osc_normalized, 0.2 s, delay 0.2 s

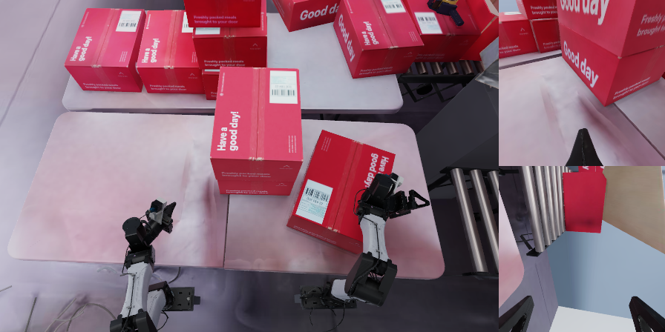R 281 -595 255, -10 -98 -16, -1 -16 99, 94. L 317 272 190, 83 -48 -28, -50 -87 1, 0. Camera -17 0 1248, 42 -1 -91, -1 -100 1

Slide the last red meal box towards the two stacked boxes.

[0.152, -0.022, 0.019, 0.017, -0.001, 0.119, -1.00, 0.000, 0.000, 0.000, 0.000, 0.000, 0.000, 1.00]
